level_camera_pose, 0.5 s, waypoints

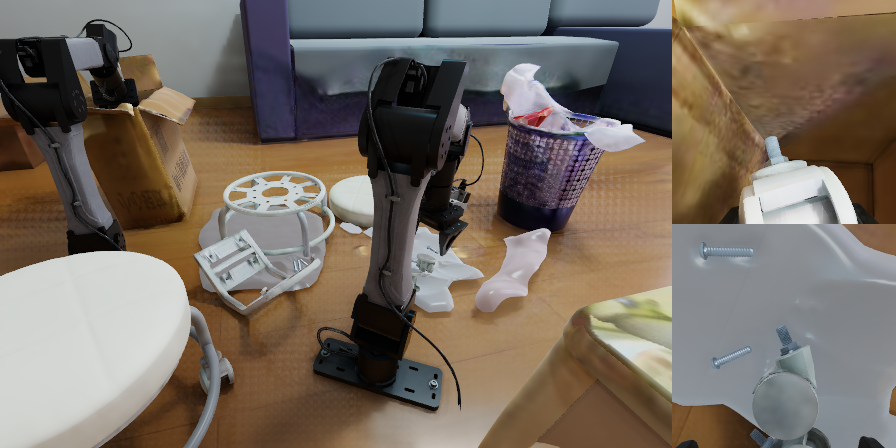R 196 402 619, 2 100 5, 65 3 -76, 77. L -601 203 1007, -32 62 72, 92 0 40, 48. Camera 488, 0 50 86, 100 0 0
R549601405502600505565503424077 L350551502468562572592500540048

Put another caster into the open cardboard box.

R549601405502600505565503424076 L357584495490591541596498528034
